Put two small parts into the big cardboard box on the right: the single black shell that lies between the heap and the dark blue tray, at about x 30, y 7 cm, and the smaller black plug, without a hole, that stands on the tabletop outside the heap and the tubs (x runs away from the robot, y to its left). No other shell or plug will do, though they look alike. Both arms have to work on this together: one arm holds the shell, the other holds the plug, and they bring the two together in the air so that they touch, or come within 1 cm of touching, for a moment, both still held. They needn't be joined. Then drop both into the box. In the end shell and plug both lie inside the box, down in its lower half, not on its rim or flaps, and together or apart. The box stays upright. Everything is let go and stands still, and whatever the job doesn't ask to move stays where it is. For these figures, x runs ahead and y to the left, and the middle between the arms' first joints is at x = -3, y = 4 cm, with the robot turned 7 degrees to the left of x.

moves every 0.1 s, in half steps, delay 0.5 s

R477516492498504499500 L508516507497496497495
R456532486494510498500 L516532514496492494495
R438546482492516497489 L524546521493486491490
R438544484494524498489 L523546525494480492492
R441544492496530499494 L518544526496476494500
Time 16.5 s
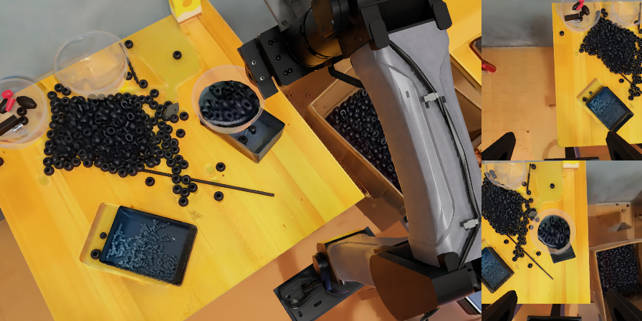C569 R516625336473588539587506548092 L414630270481592534582496557092

R461530501498528499500 L508528518499478497500
R461536503496528499493 L508530518497478497491
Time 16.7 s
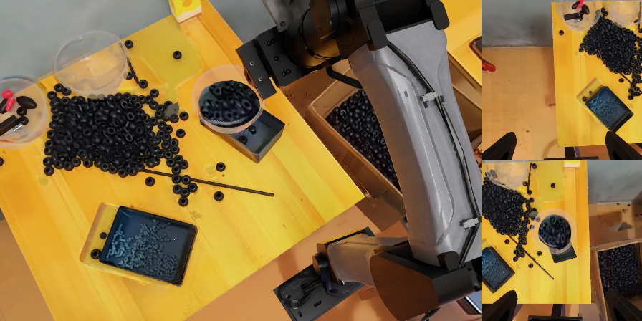C569 R513628335472589536587507550092 L415632271483593532582496557088

R453542500496530499493 L510534520497476497491
R443554494495530496500 L517548525494476494495
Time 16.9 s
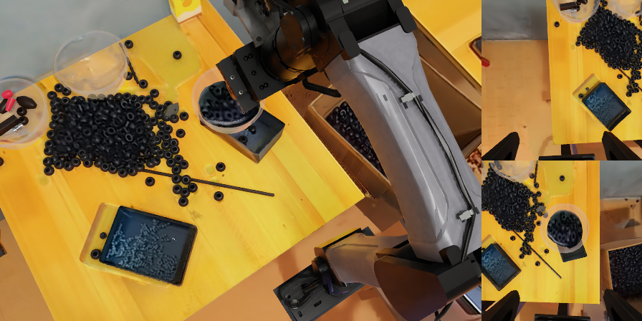C569 R507632332474591533587508549082 L418637273486595529581495559080

R456542497497524497500 L508540518494478494500
R459540502497528497491 L506542519494476494491
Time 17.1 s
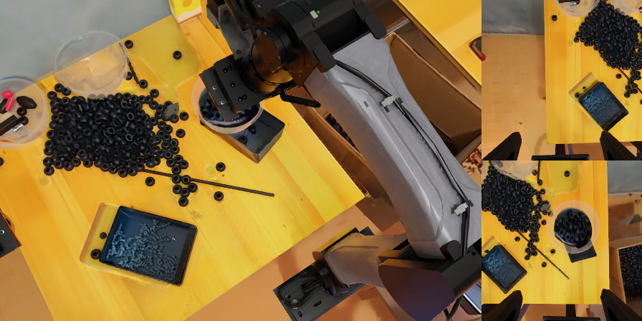C569 R502635330475591532589508545082 L421641274487596526578494562080

R456542499496530499491 L510544520494476494491
R446556496493532495495 L517556523491476490495
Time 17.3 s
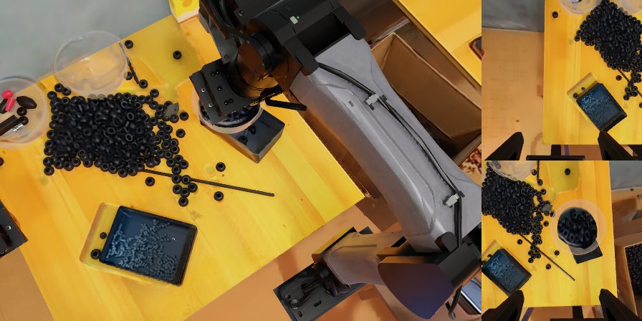C569 R499637329477592532591509540075 L422642275486596525576494565072

R459546496495524496500 L510544519494480494500
R461546497495528496491 L508544518494476494489
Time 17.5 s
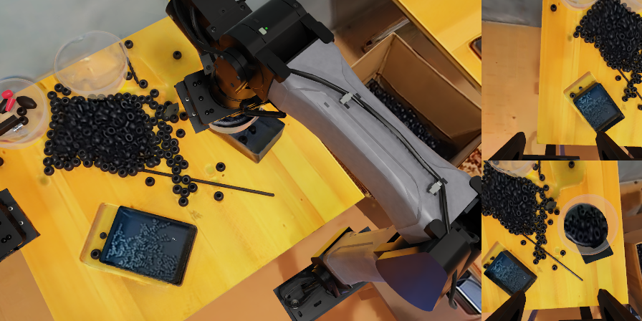C569 R493642327479593530592509537075 L424646277488597522573493568072

R459548496495530496491 L512548519492474493489
R450560493491532495495 L517560523489472490494
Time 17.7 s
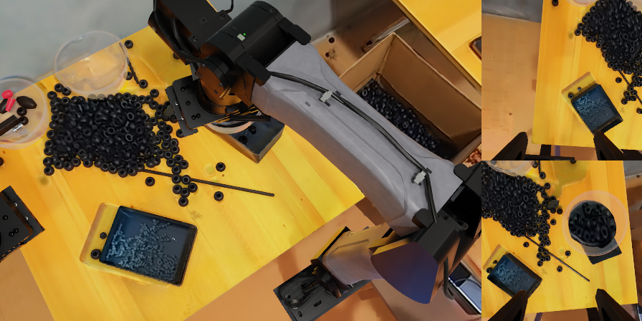C569 R491643327480593530594509533069 L425648278489597521571493570065

R460550494493524495500 L514550515490478492500
R463548497493528495490 L512550515490476492488
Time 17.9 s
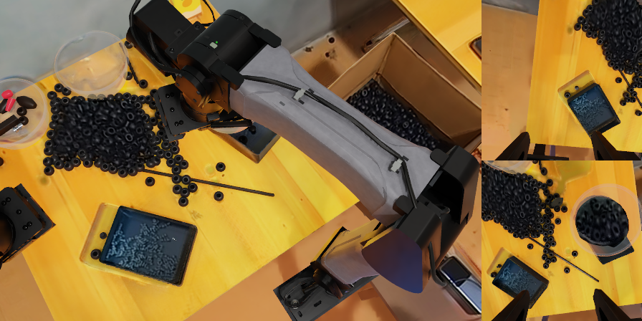C569 R484649325483595527596509528067 L427654280492598517567493574063

R460548494492530497490 L514552515491472490488
R450560491491532495494 L517566517488470487493
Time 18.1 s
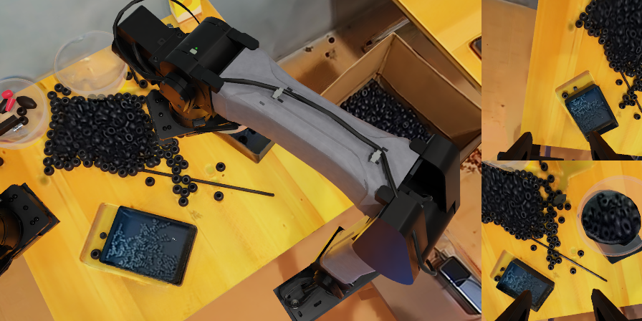C569 R482651325484595526597509524060 L428655281493598516564493576055

R460544494495524496500 L515554512489476490500
R459542496494528500489 L517556510490474488488
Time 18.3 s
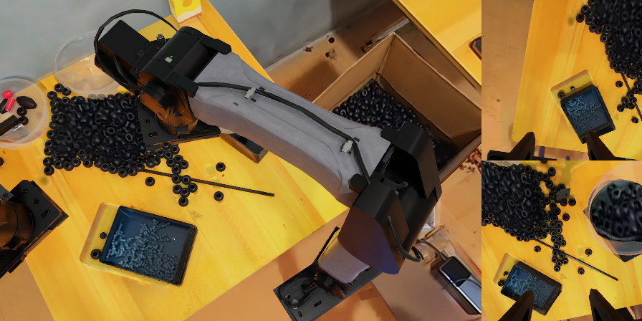C569 R477657323488597523598508517058 L430661283496599511559493580053

R456544497491532501490 L521558514488472485488
R453550494487532500495 L523566513487472483494
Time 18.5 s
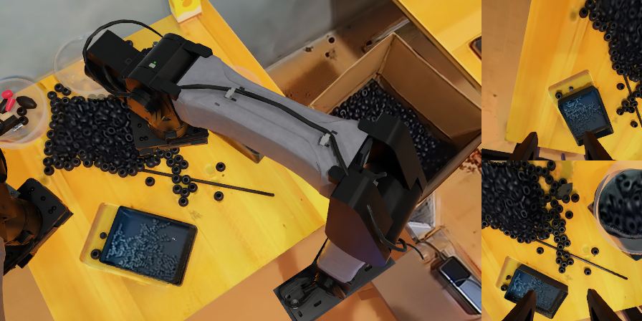C569 R474661322490597521599508511049 L431664284497599510555493583041

R455562488484534497500 L524576511484468479500
R462560487484534498500 L524572509485468478500
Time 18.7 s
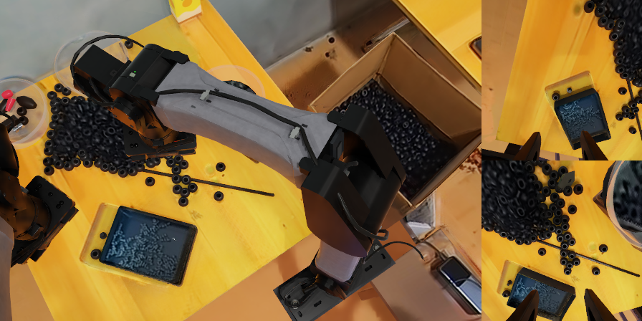C569 R471666321493598519600505507048 L432668285499600506551495586041

R469554487484532498500 L523564508487470478500
R476534489487524500500 L520544503491478484500
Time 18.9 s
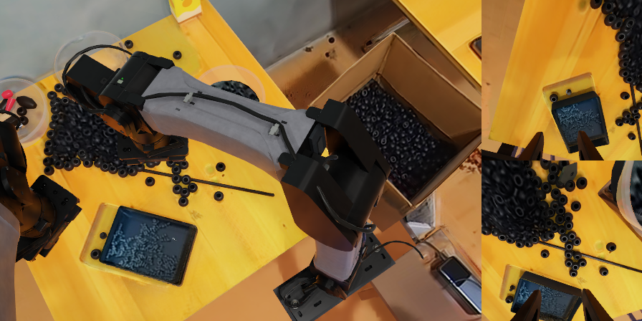C569 R468670320495598517600505499038 L433673287501600504545496589029

R482528491489520500500 L518536498492482487500
R486524493492516499500 L515534495491484488500
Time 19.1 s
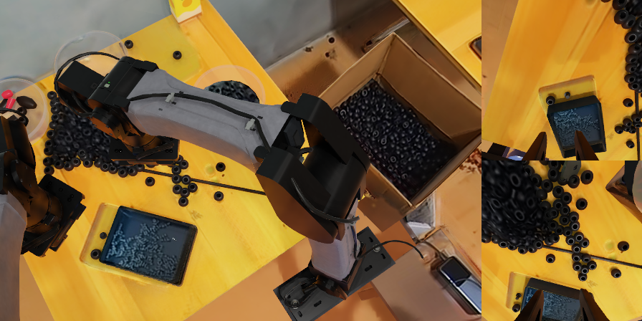C569 R464675320497599514600504492038 L434678288504600500539498592029

R490528492492514499500 L513538494490484488500
R492530493492512497500 L513538492490486488500
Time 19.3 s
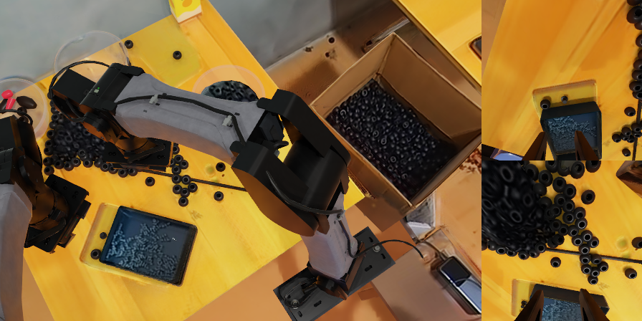C569 R462679319499599512599503486038 L435682289508600498534499594029

R494526492492512497500 L512532491491488490500
R499526491491510495500 L513526492491490490500
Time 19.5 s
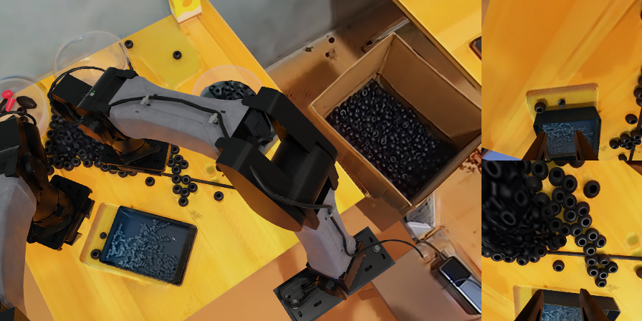C569 R461683319499600508598503479038 L436686290511599497529499596029

R501528490491510495500 L512526490491490490500
R501528490491508495500 L513528488491490490500
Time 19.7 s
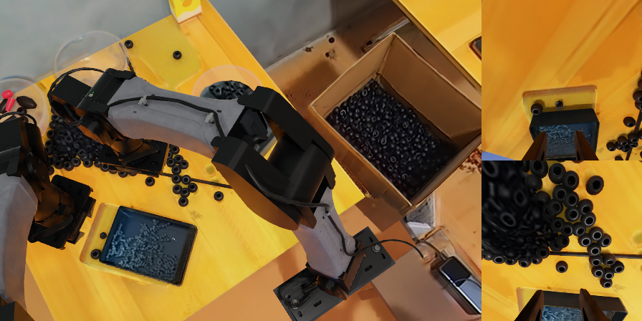C569 R460684319499600508597503477038 L436687291512599497527500596029

R503524492491508495500 L513526488491490490500
R505520491493506495500 L511518487491492490500
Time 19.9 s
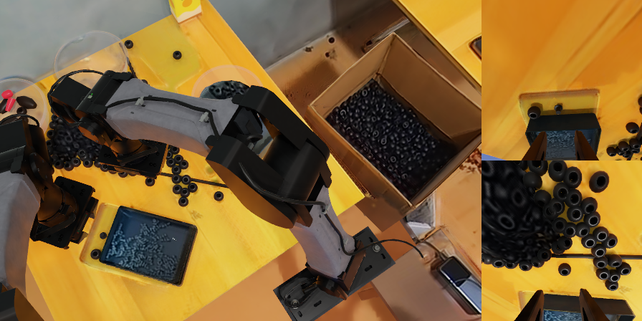C569 R459686319498600507596503474038 L437690291514599496524500597029

R508516490494506494500 L510514489492494493500
R508512490494504494500 L509510486492494493500
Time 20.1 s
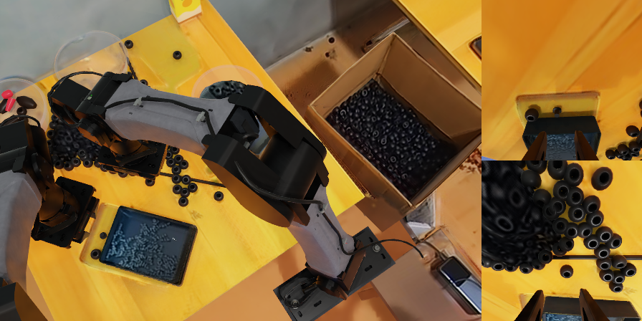C569 R458688319499600506596503472038 L437691291515599496523501597029

R512512491494504494500 L509508486494494494500
R512512491494502494500 L509508486492494493500
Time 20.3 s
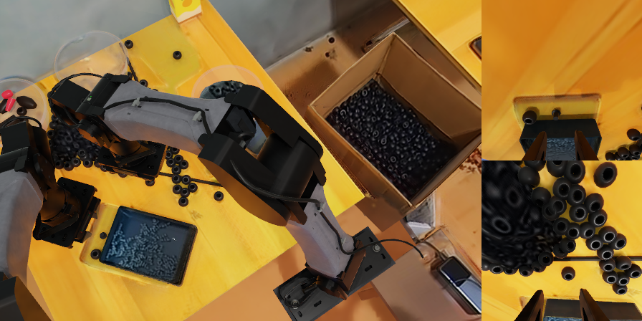C569 R458689319498600505596503471038 L437693291516599495522501598029

R512512491494502494500 L509508486492496493500
R512512491494502492500 L507506486491496495500
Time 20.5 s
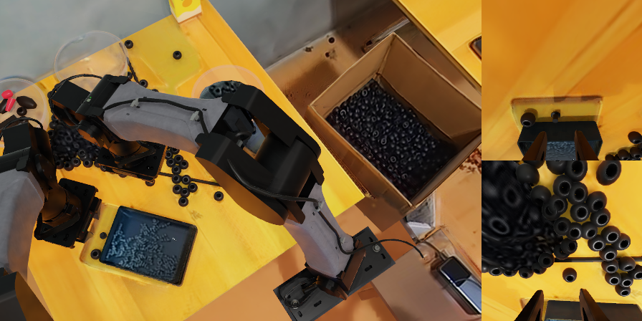C569 R457689319498600505595504470038 L437693292516599495521501598029

R512508491496502494500 L505504485493496495500
R509502493496500494500 L505500487495498496500
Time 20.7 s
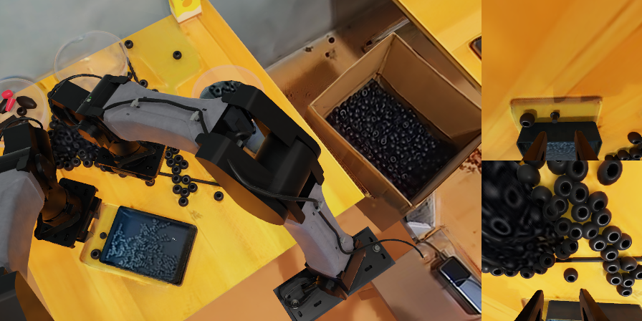C569 R457689319498600505595504470038 L437694292516599495521501598029

R508498494 L502500488
R508498494 L502500488
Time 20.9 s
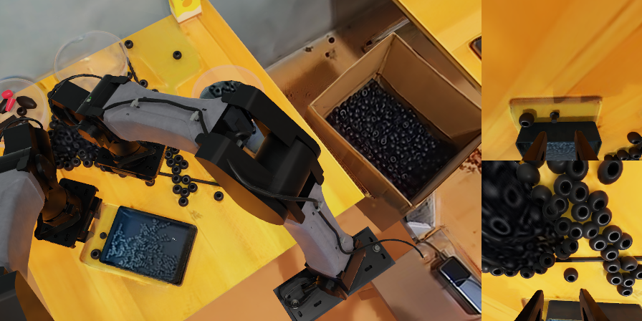C569 R457690318498600504595503470038 L438694292517598495520501598029

R505498498 L501500492
L502500494
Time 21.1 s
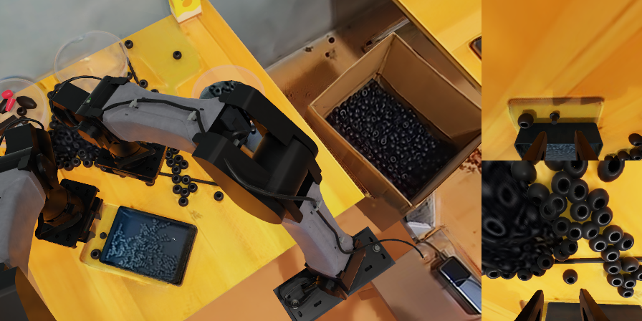C569 R457691318499600503595502469038 L438695292518598495519502598029

hold
R497498501
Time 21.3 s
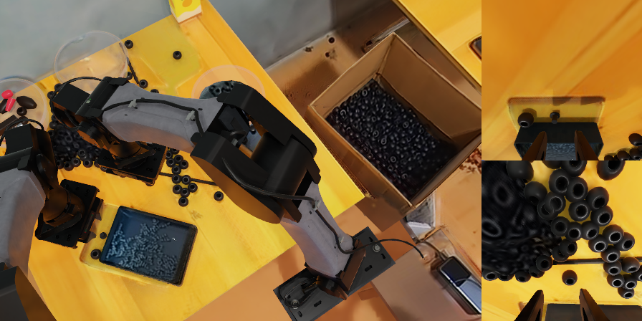C569 R458691318500600503595501469038 L438694291519598494519502598029

R497496503
R497496503
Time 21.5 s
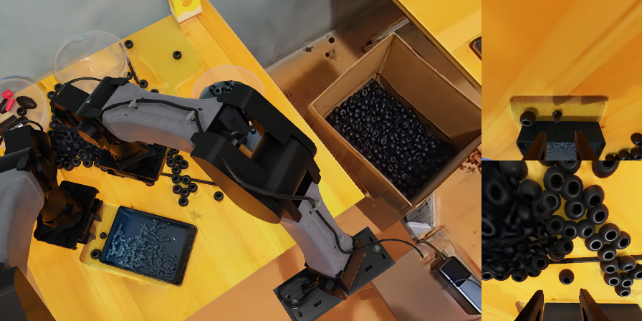C569 R458691317501600502595500469038 L438694291519598493519503598029

hold
hold
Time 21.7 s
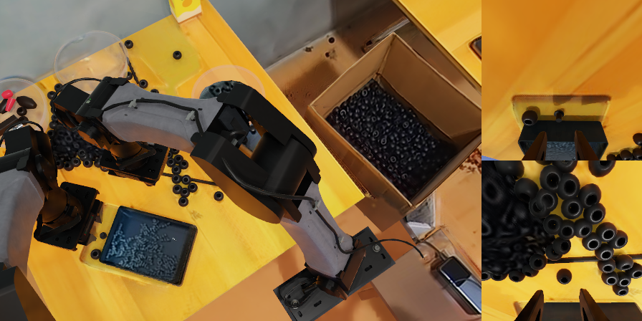C569 R459691317502600502595499469038 L439694290520598493519504598029

hold
R501512496 L500510500
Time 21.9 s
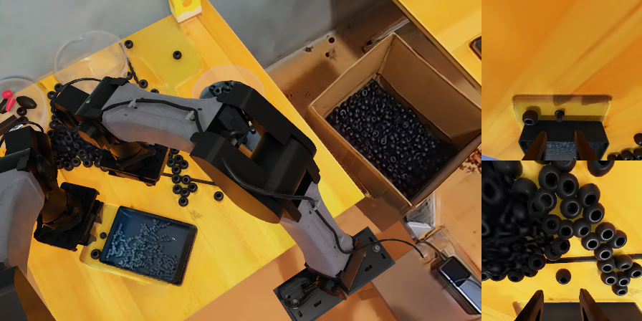C569 R459691317502600502595499469038 L439694290520598493519504598029

R504522495 L503520497
R506530494 L503526499
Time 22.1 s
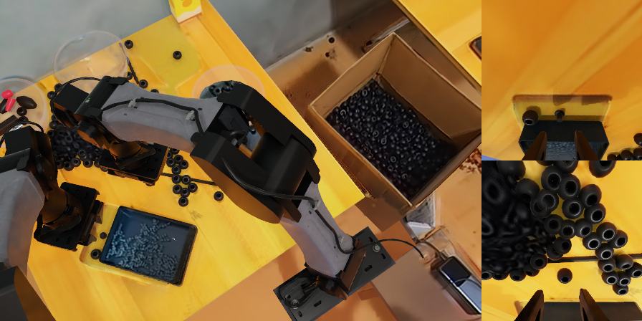C569 R458691317501600502595499469038 L439694290520598493519504598029

R506532494 L499522508
R501530498 L498520518507500505500
R496528501 L497522520507500505500
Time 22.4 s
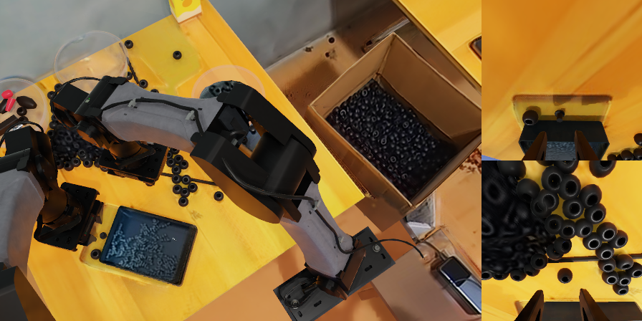C569 R458691317501600502595499469038 L439695290520598492519504598029

R495530502 L498524518507500505500
R496528501 L498520518507500505500
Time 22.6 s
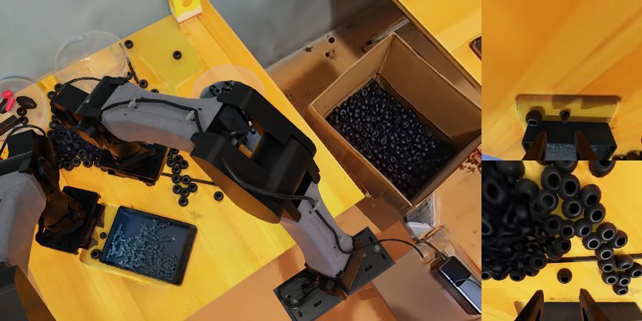C569 R459691317502600501595499469038 L439696288521597490519506598029

R496526501 L498518518507500505500
R496524501 L497516520507500505500
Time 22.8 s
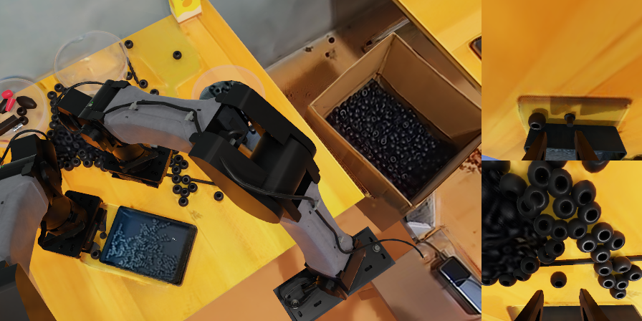C569 R460693317503600501595498469038 L440697287521597490519507598029

R497524501 L498514518505500504500
R497522501 L498514518505500504500
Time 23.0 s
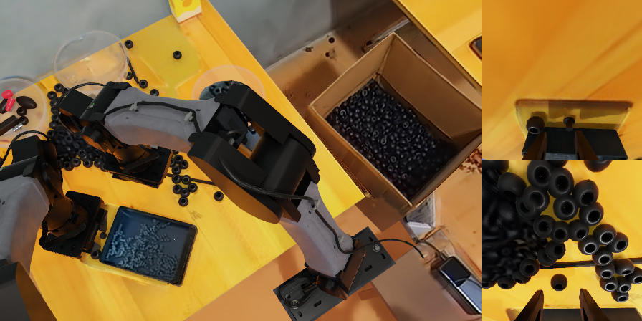C569 R460694317503600501595498469038 L440699287521597490519506598029

R497518501 L498510518506500502500
R497516501 L498508516505500504500
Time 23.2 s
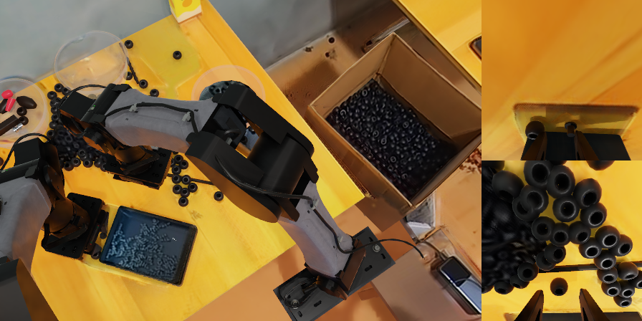C569 R460695317503600501595498469038 L440700287521597490519506598029

R498514499503502503495 L498506516505500504495
R498514499503500503495 L498506516505500504495
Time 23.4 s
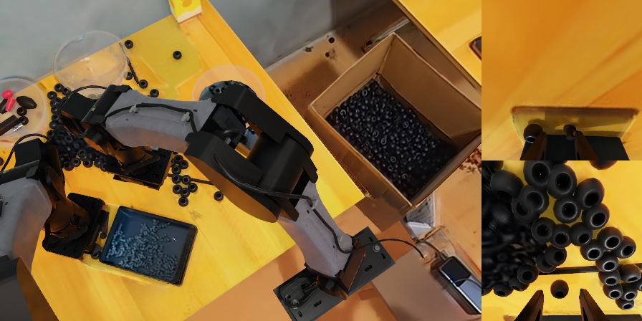C569 R460696317502600501595498469038 L440701287521597490519506598029

R498514499501500503494 L498506512506500502494
R496508501503500503494 L499504510504500501494
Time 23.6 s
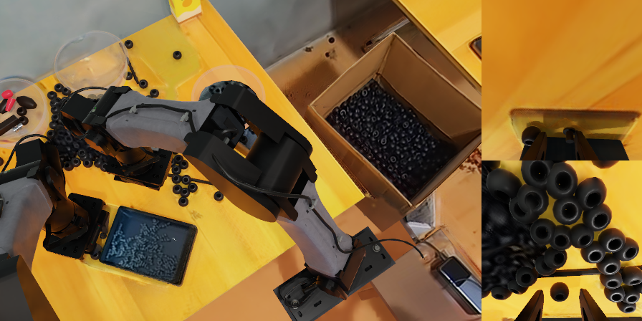C569 R460697317502600501595498469038 L440701287521597490519506598029

R495504502503500503494 L500502506502500501494
R497504501502500501494 L501500504502500501494
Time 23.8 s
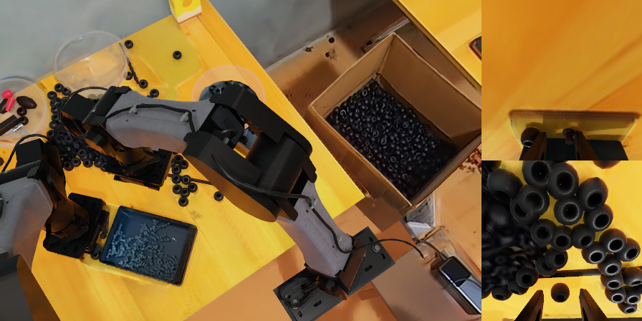C569 R460697317502600501595498469036 L440701287520597491519506598027

R500500500500500500494 L501500503500500500494
R500498500500500500494 L502500501500500500494
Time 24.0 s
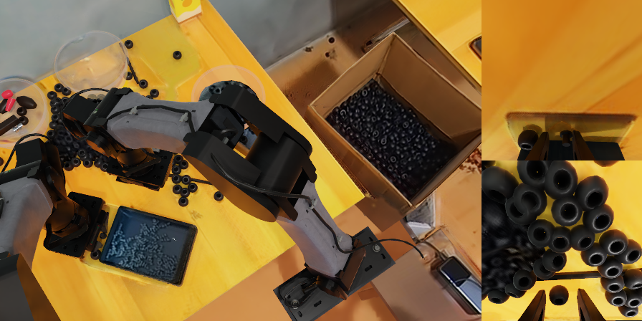C569 R460698316502600501595498469032 L439702288520598492518504598024

R500498500500500500494 L501498498500500500495
R500498500500500500494 L501498496498500499495
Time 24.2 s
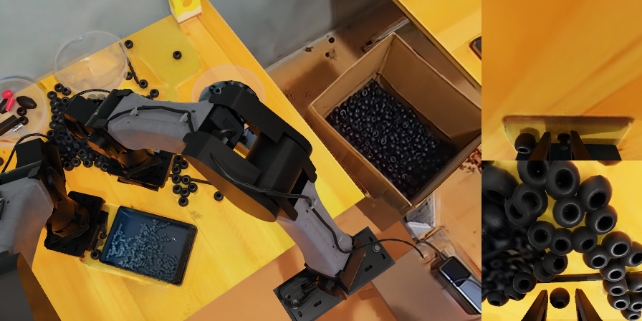C569 R460699317501600502595499469028 L439702289520598493518504598019

R502498501500500500494 L501498496498500499495
R500498500500500500494 L501498496498500499495
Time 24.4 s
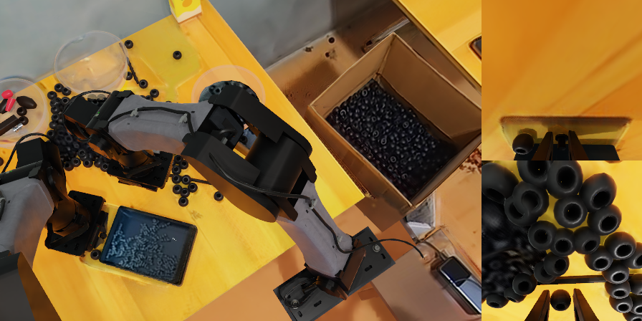C569 R459699317501600502595500469024 L439702289520598493518503598016

R500498500500500500495 L501498496498500499507
R500498500500500500495 L501498496
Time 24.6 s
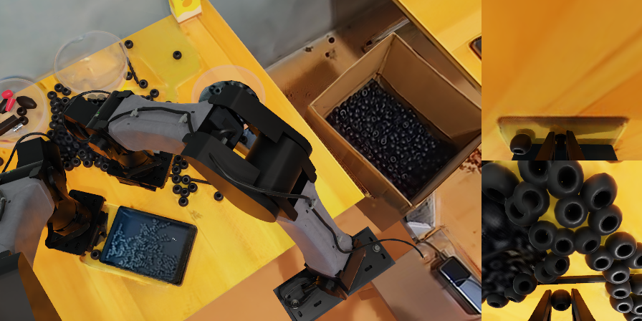C569 R459699317501600502595500469019 L439702290520598494518503598012

R500498500500500500507 L501498496
L501498496
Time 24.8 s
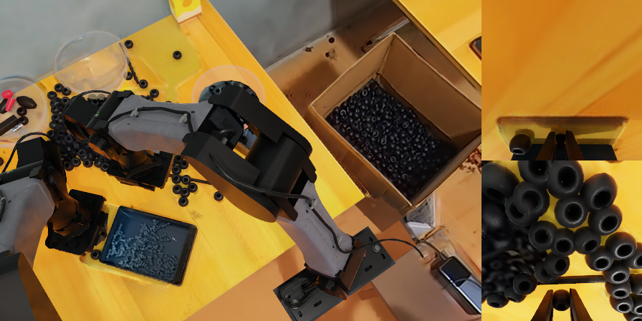C569 R459699317501600502595500469017 L439702290520598494518503598011

L501498496
hold
